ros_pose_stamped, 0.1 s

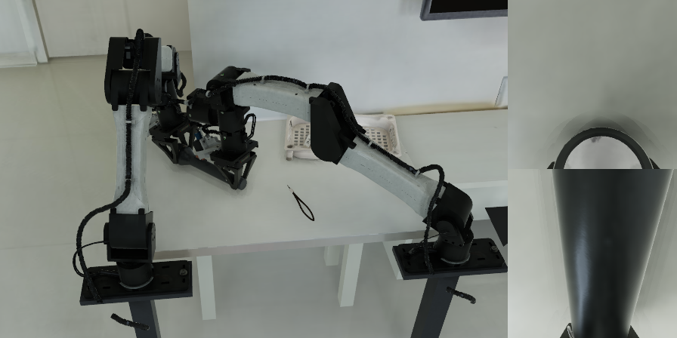R 267 96 24, -14 -5 -99, 76 -64 -7, 26. L 380 226 27, -17 -17 -97, 76 -65 -2, 49. Camera -741 151 876, 77 -7 -63, -9 -100 0
right_pose: {position: {x: 0.2668, y: 0.0964, z: 0.0236}, orientation: {x: -0.903, y: -0.423, z: 0.075, w: 0.005}}
right_gripper: {position: 0.0264}
left_pose: {position: {x: 0.3803, y: 0.2259, z: 0.0271}, orientation: {x: 0.900, y: 0.419, z: -0.113, w: 0.041}}
left_gripper: {position: 0.0488}

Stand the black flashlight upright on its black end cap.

right_pose: {position: {x: 0.2837, y: 0.1175, z: 0.0415}, orientation: {x: -0.907, y: -0.419, z: -0.018, w: 0.049}}
right_gripper: {position: 0.0159}
left_pose: {position: {x: 0.3722, y: 0.2245, z: 0.0474}, orientation: {x: 0.903, y: 0.416, z: -0.100, w: 0.026}}
left_gripper: {position: 0.0378}
